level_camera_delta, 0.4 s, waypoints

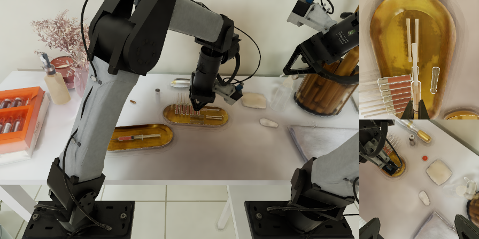R 294 256 465, -37 83 41, 75 0 66, 91. L 70 435 504, -10 99 6, -4 5 -100, 7. Camera 486, 3 70 72, 100 -4 0

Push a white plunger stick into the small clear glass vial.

R500500500500500500501 L495518493494499501493
